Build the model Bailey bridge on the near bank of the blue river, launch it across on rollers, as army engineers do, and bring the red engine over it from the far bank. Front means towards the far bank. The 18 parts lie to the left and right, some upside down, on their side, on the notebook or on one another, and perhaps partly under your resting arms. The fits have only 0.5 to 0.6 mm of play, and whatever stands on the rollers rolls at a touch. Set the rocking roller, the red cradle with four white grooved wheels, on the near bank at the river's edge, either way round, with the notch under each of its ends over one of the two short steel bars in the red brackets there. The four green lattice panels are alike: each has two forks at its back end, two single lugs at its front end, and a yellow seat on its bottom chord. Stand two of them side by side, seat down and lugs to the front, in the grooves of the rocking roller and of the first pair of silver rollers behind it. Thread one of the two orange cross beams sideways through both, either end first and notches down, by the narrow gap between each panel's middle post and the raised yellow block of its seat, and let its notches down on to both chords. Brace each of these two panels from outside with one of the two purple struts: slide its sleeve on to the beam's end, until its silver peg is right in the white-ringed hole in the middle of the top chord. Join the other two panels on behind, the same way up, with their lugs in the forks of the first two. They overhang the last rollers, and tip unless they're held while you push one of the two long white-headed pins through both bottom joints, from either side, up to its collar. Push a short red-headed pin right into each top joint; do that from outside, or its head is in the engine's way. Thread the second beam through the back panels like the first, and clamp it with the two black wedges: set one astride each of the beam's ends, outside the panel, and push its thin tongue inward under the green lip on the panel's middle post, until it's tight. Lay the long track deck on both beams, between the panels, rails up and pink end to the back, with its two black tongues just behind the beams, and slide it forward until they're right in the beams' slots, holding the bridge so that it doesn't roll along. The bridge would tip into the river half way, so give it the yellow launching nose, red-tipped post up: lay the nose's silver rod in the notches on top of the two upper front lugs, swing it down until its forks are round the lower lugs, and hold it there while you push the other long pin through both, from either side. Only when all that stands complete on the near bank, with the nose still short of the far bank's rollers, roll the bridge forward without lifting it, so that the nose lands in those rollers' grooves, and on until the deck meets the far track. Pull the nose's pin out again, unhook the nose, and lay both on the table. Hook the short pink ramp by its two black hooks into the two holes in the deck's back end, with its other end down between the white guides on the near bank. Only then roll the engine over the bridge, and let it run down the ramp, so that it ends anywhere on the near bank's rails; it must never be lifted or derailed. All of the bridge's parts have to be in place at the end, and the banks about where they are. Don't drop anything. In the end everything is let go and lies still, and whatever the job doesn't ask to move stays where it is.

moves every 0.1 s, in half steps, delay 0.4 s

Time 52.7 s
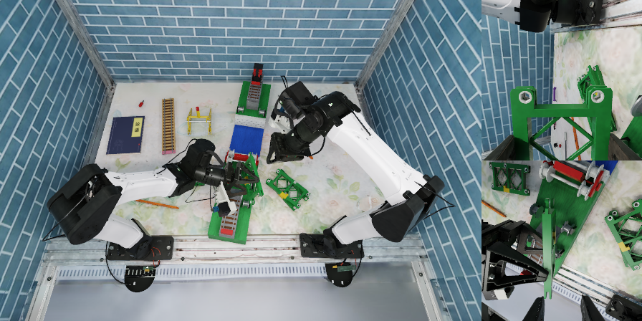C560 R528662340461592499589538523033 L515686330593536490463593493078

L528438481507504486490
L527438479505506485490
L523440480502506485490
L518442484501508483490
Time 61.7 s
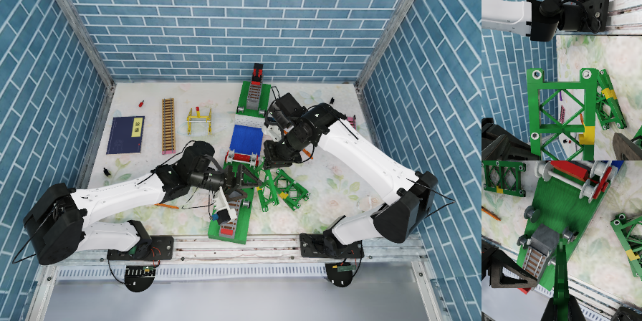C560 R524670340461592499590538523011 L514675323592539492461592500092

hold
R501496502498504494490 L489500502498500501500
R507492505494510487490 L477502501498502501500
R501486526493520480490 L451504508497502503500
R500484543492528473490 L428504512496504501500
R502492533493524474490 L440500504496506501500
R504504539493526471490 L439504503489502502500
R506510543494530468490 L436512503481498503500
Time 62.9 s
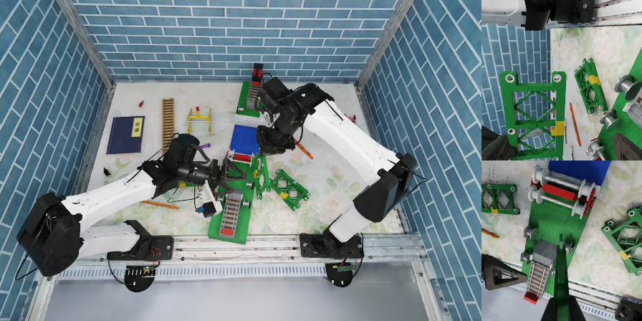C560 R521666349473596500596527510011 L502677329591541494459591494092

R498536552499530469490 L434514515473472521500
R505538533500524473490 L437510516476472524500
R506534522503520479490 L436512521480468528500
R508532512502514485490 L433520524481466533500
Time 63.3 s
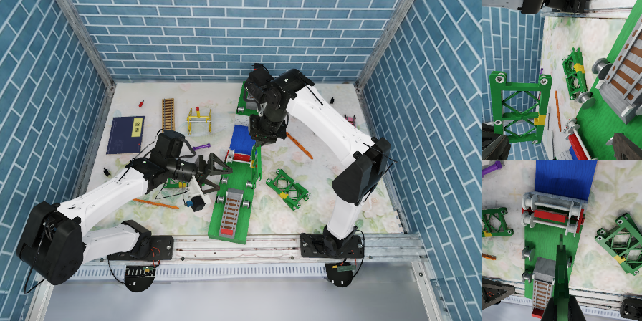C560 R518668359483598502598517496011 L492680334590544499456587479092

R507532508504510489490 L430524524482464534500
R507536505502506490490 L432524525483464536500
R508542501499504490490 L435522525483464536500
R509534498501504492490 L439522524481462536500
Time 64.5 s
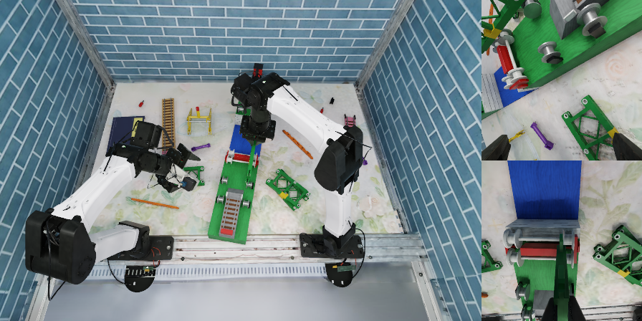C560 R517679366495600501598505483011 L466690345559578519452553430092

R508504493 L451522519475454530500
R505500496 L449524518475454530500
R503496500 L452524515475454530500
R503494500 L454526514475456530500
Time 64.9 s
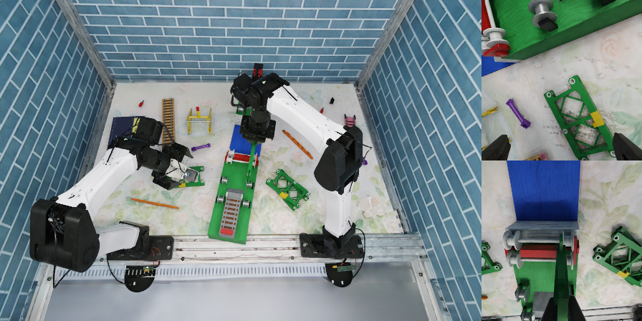C560 R517680366497600502598504483011 L459694349545587519462538416092

R502494499 L457526514478456530500
R502494499 L460528511478458530500
R502494499 L464526510481460527500
R502494499 L470520508486466523500
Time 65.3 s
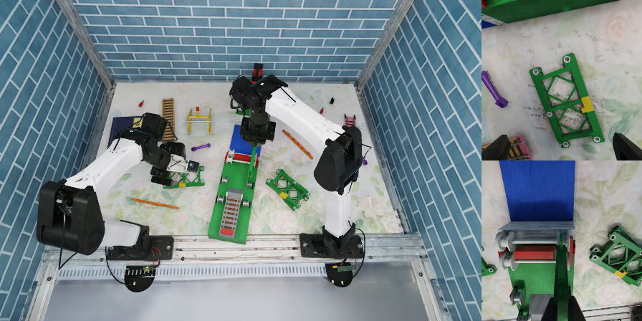C560 R518681366499600502598501482011 L454699352530594515476523406092

L478516506489474521500
L484512506492480518500
L488510505492484515500
L488510505493484514500
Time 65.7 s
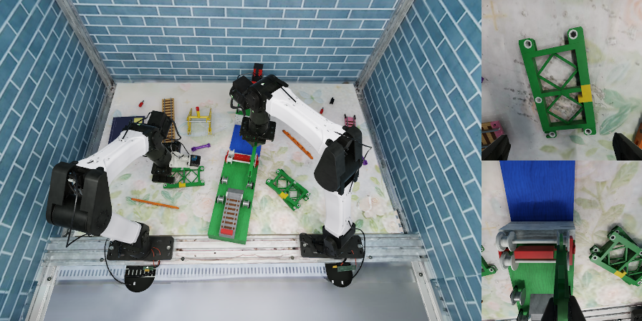C560 R518680366499600503598502482011 L449705354517598508493509401092

L491506505495488512500
L493506501495490512500
L494506500494492511500
L494502500495494510500
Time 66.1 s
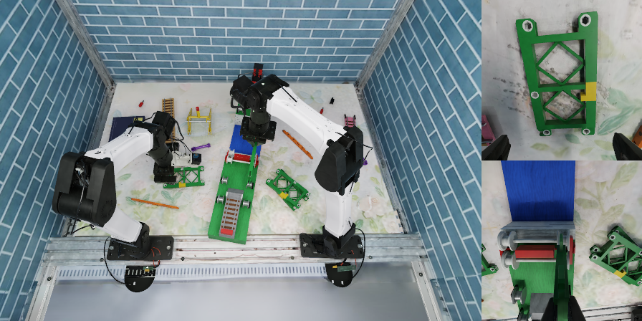C560 R518680366499600503598502482011 L447708355510599504503504400092

L494498500497496508500
L494494500500498506500
L496492498
L497492500
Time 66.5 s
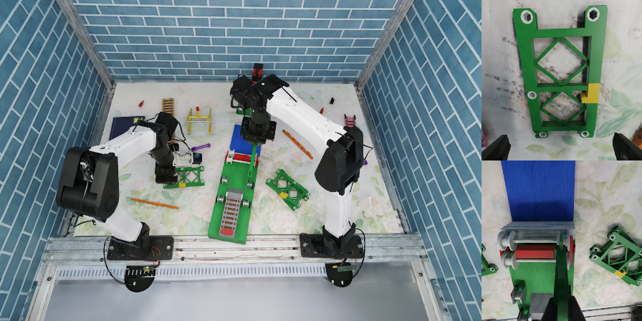C560 R518680366499600503598502482011 L446710355507600502508501400092

L497492500
L499494498
L497498497
hold
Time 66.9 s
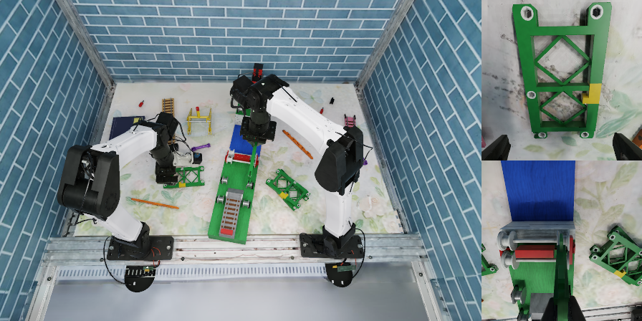C560 R518680366499600503598502482011 L446711355506600501509501400092

hold
hold
hold
R500502500 L501506504
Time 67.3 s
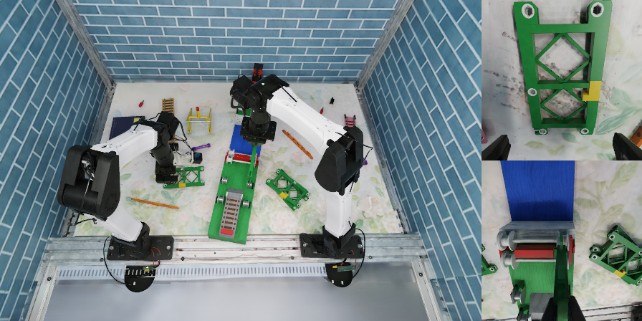C560 R518680366499600503598502482011 L446710355504600501509501400092

R503502497 L504512507504500499500
R502502499 L502528506
L501540504502500499500
R497498500 L499540498
R497498500 L499540498
L499536498
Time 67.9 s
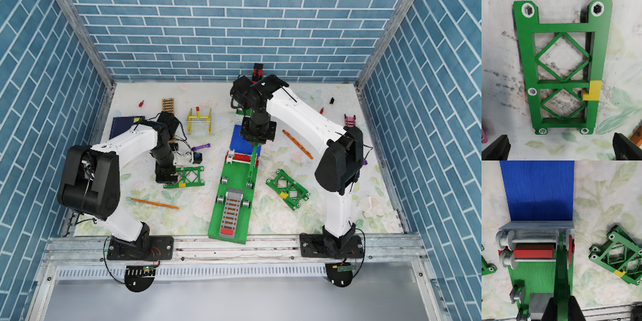C560 R518680365499600502598501482011 L446710355504600502509501400092

L497534497
L497534497497500500500
L497532497
L498528494
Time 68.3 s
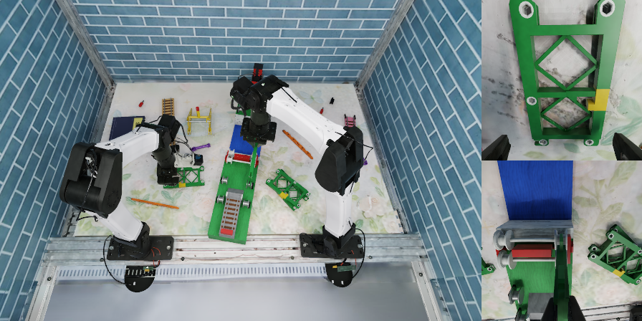C560 R518680365499600502598501482011 L446714355504600502509502400092

L496528493
L496526493
L496524493496500501500
L496522490
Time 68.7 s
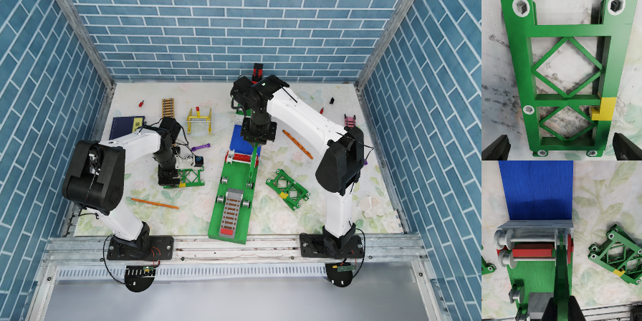C560 R518680365499600503598501482011 L446717355504600502509502400092

L498518491
L496516493
L496516493
L498516491
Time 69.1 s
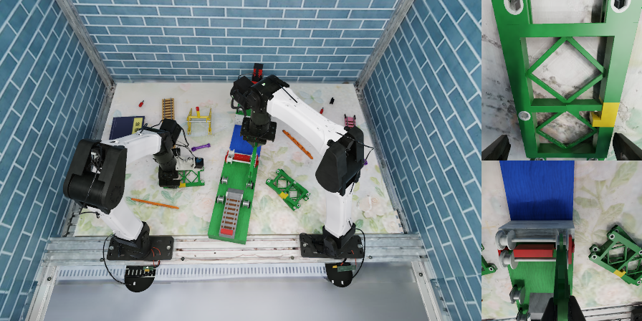C560 R518680365499600503598502482011 L446719355504600502509501400092

L498516491
L496512493
L499506496
hold
hold
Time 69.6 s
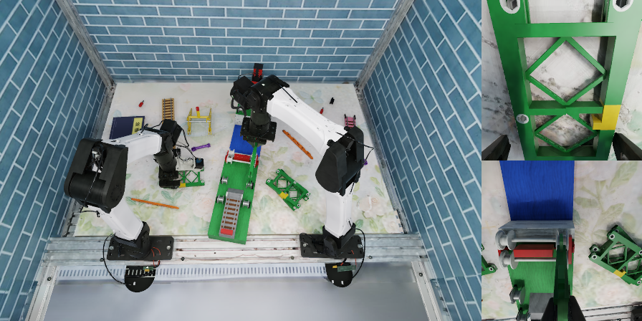C560 R518680365499600503598502482011 L446720355504600501509501400092

hold
L499500498500500500460
R500502500 L499500498500500500460
R500504500499500498490 L499500498500500500460
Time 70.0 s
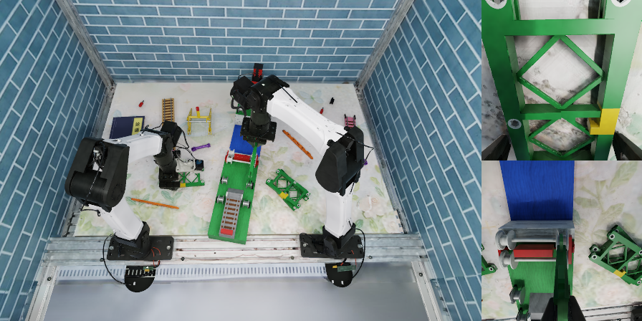C560 R518680365499600503598502482011 L446721354504600500509500400092

R498506501 L499500498500500500460
R498508501497500497490 L499500498500500500460
R498510501
R498514501
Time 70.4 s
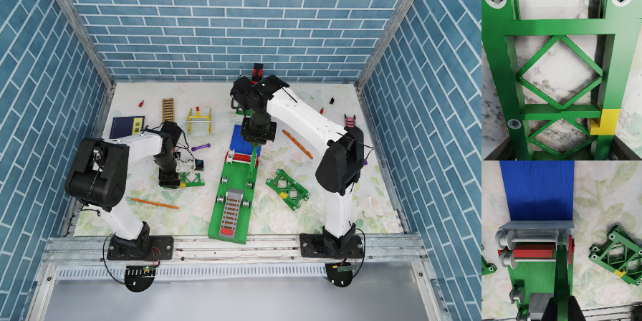C560 R518680365499600503598502482011 L446721354504600500509500400078

R498516501496500495490
R498518501495500497490
R498520501493500495490
R497520503493500495490
R497522503495500494490
R498522504495500494490
R500522503495500494490
R498522504495500494490
R497522503493500495490
R498522504493500495490
R500518503496500495490
R498508501
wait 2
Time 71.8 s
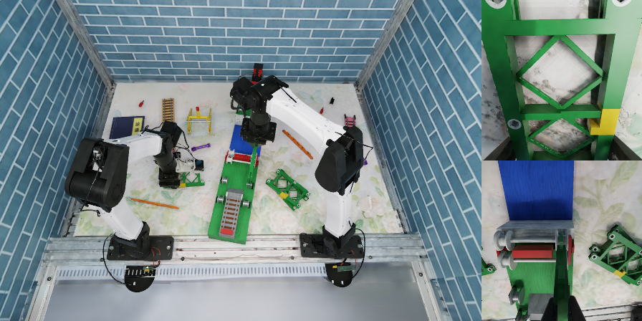C560 R518681365500600502598501482011 L446721354504600500509500400078

R501496502
hold
hold
hold
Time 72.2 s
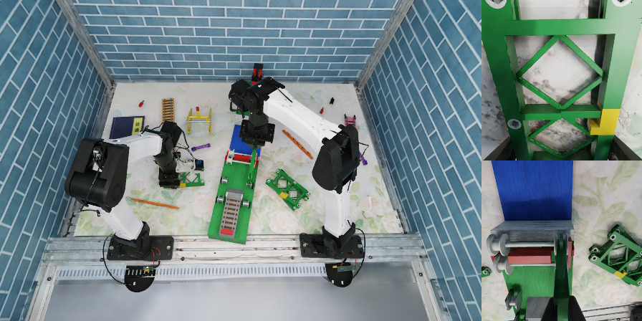C560 R518683366501600500598499483011 L446721354504600500509500400078

hold
hold
hold
R498500501
R495500504503498503490
R497502503
R500504500501500502490
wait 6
R500500500501500502520
R500500500500500500520
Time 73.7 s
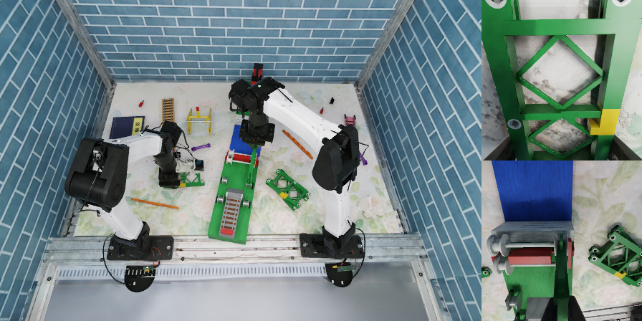C560 R518684366501600500598499483011 L446721354504600500509500400078

R500500500500500500516
hold
hold
hold
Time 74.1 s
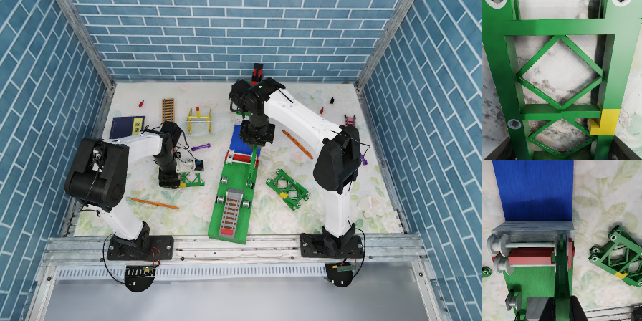C560 R518684366500600501598500483021 L446721354504600500509500400078

R505494496499500498500
R508490493497500497500
R508476491
R509462489497500497500
R502438499504500505500
R495424504511500509500
R498444501508500506500
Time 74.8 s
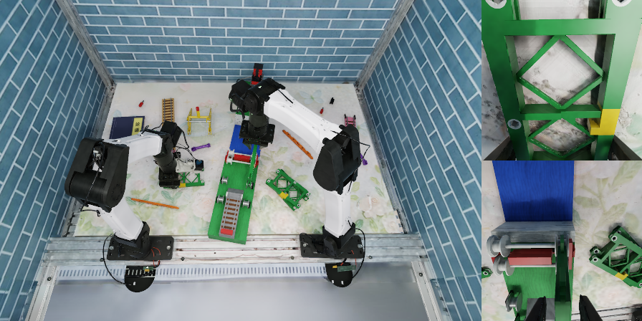C560 R518684365501600500598499483030 L446721354504600500509500400078

R503466497
R506484492
R505488493
R503488497
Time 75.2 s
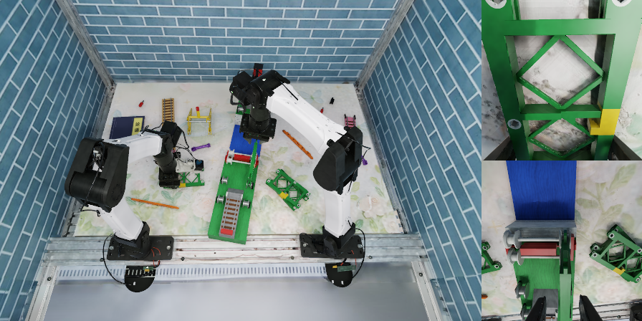C560 R517676366497600504598503483030 L446721354504600500509500400078

R503488497
R502488499
R500490500
R500492500
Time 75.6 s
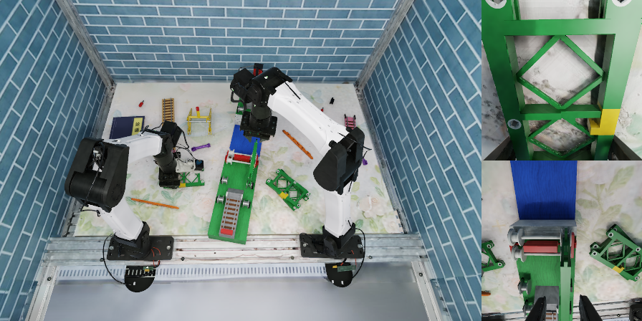C560 R517674366497600504598504483030 L446721354504600500509500400078

R499494498
hold
hold
hold
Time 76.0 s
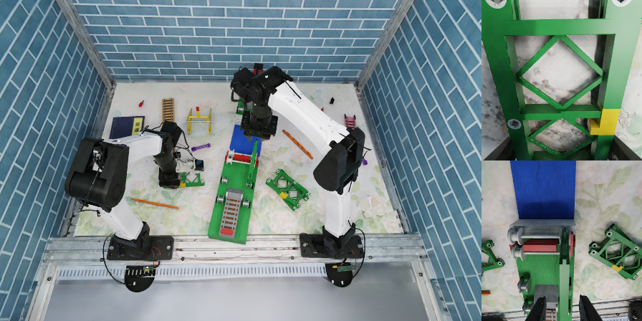C560 R518673366497600505598504483030 L446721354504600500509500400078

hold
R498492501498494507500 L499490496497500500490
R498482504499490514500 L496480490494500502490
R501460510500482527500 L496458490496500501490
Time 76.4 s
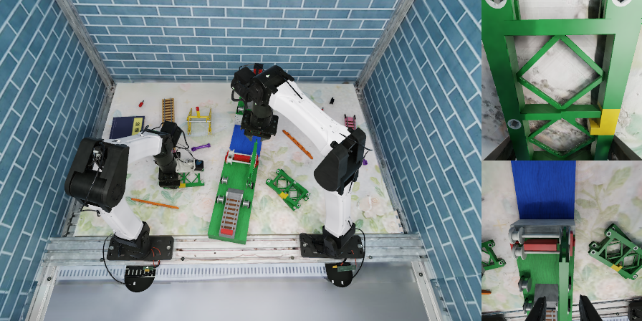C560 R518672366497600505598504483030 L446721354504600500509500400078

R501442513500474537500 L495436494497502500490
R506432522503470543500 L489418512508506493490
R504432520507466544500 L484406533516512488490
R501442513507462542500 L483402544525520483490
R498448510509460540500 L488400550528528478490
R495450512511460540500 L508400557536534474490
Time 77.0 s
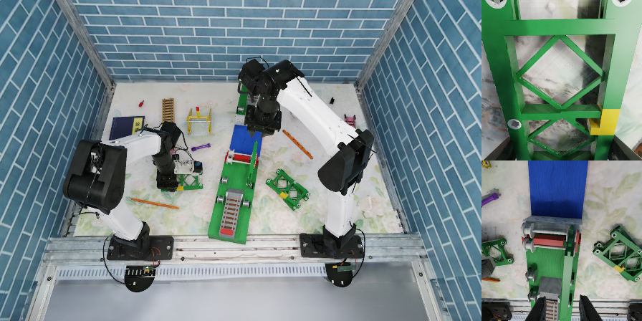C560 R518666368486599506598515489030 L445718350502600494508494401078

R495452515514462541500 L523400565540538473490
R492454518519464540500 L545404567542542472490
R489454521524464540500 L558404569543542470490
R483466517520472533500 L549426556536532477490
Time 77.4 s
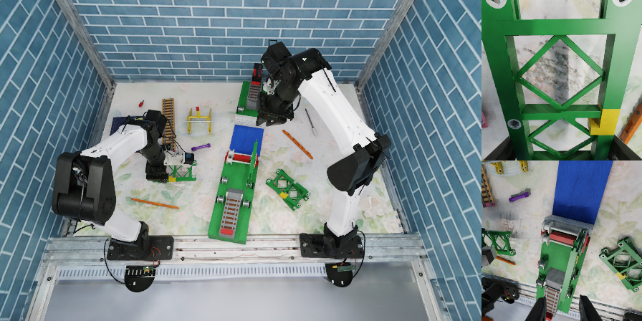C560 R521657370467594506595533503030 L440706354507600503502502400078

R482474519522472531500 L557426556537532476490
R479480521522472531500 L567420561540532476490
R483488523518478527500 L560424559538528477490
R484492522518480524500 L571420563541530477490
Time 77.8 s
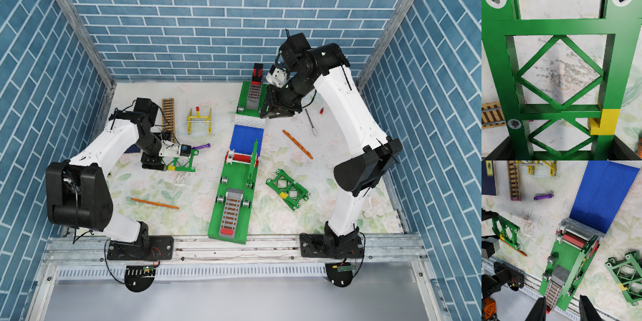C560 R523650372452587508587546518030 L443695361519597514486516402078

R482494519518480524500 L577418563543530476490
R483496514516482521500 L568424557540526479490
R486498515514484519500 L575420562543528476490
R486500512512488516500 L581418562544530475490
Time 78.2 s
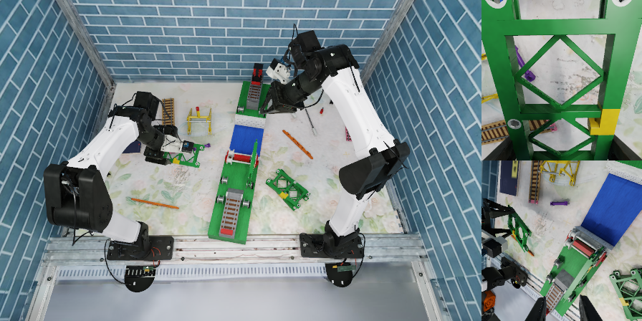C560 R522647374443581510580553529030 L449690365528594519476526407078

R489502509509490513500 L578422559541528477490
R489500509506492510500 L585418561543528476490
R491500511506494510500 L591420561544530475490
R491500511504494510500 L587426557540526476490
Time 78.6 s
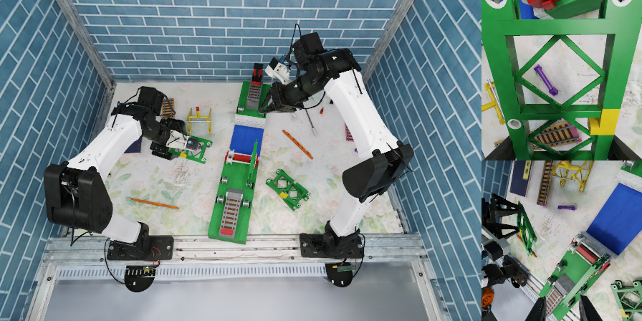C560 R521647374438577511575555536030 L457685369536590525467537413078

R491500511504494510500 L593424557543528476490
R491500511502494509500 L597420556543528476490
R494502511501496507500 L596420555543528476490
R495506507 L600416551543528476490
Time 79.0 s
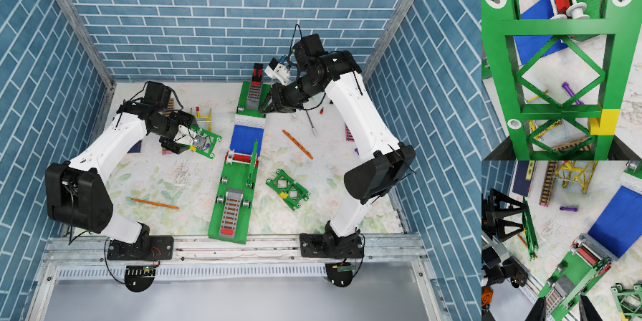C560 R521647374437576511574556538030 L466680373545584531459550423078

R497508505 L603416548543526476490
R497510503 L600418545541526474490
R500506503 L597420540540522476490
R500506503 L587424536536520477490
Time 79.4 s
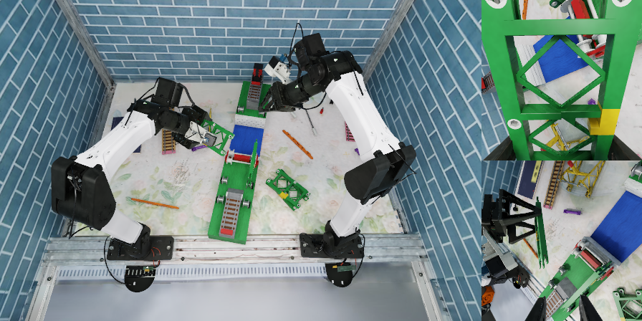C560 R520646375434574512571557541030 L477676377554578534454560435078

R500506503 L579426532533516480490
R500506503 L567428531530514479490
R500506503 L559430528528512481490
R501504502 L552434526527510482490
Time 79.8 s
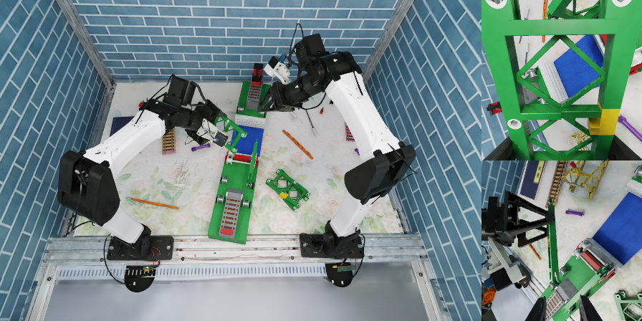C560 R520646375433573511570558541030 L489673379561571535451568446078

L551436525524510482490
L548436524522508483490
L545436524522508483490
L545438521522508483490
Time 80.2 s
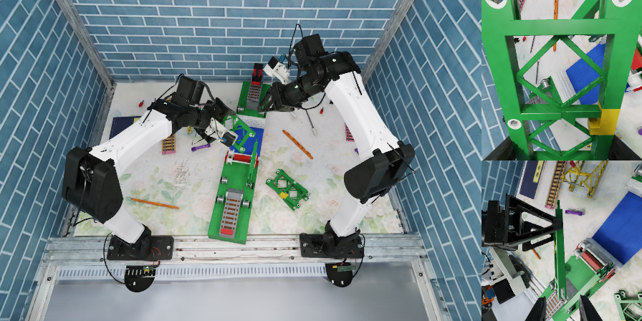C560 R520647375433573511570558541030 L496671380564568535450572453078

L544440520522508483490
L538442520521508484490
L533442522519506486490
L528442523519504486490
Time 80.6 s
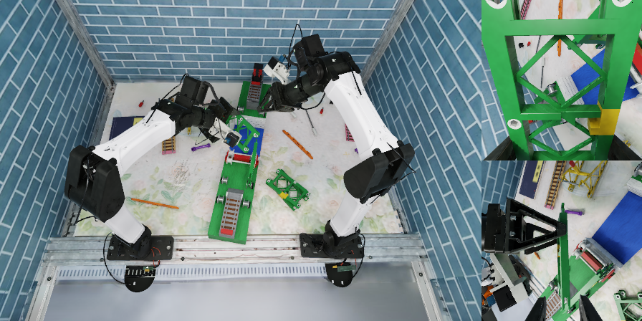C560 R520647375433573510570558541030 L499670380566566535450574455078

L528442523518504484490
L527444522518504484490
L527444522518504484490
L524450519517504486490
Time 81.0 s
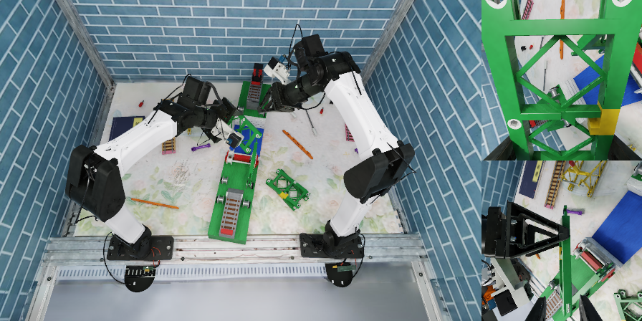C560 R520647375433573510570559541030 L501670379567565535449575457078

L519464513512504489490
L511482506506502495490
L505494503
hold
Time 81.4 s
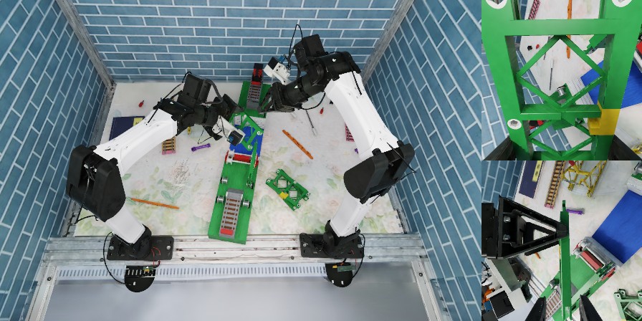C560 R520647375433573510570559540030 L502666381569562537451578461078

hold
hold
hold
hold
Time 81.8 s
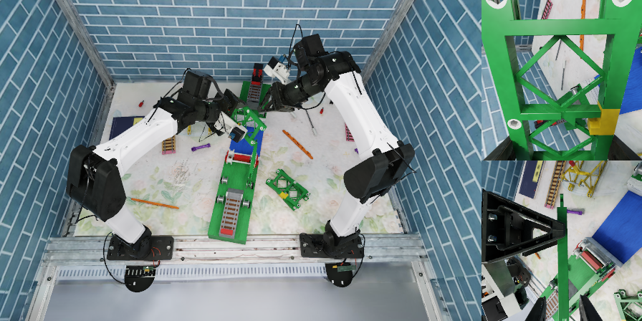C560 R520647375433573510570559541030 L504663382572558539454581465078

R494504502501498502500
R487506503
R481514506
R475522508
R474530510
R471534507
R474530504
R477526504
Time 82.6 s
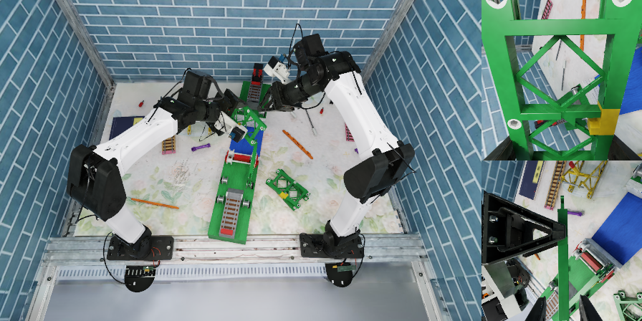C560 R520647376433573511570558541030 L504662382572558539454581465078

R479524503
R477524501
R477524498
R480522496497498500500
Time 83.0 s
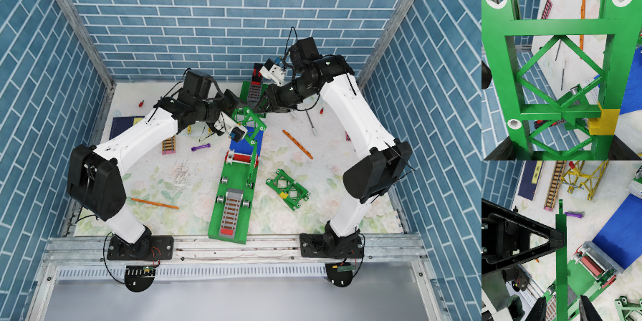C560 R517650377433573511570558541030 L504663382572558539453581465078

R483518496
R487512498
R489512496
R489512496
